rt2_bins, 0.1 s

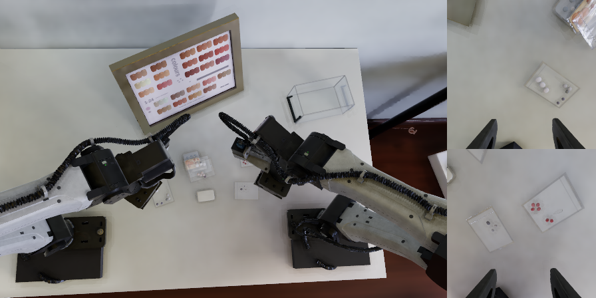R 115 -165 61, 1 12 -99, 87 -49 -5, 56. L 106 131 71, 11 -5 -99, -61 -79 -3, 58. Camera 2 1 867, 21 -8 -97, -4 -100 7

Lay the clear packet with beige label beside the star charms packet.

0 131 125 129 131 129 114 106 129 117 127 135 124 116 97
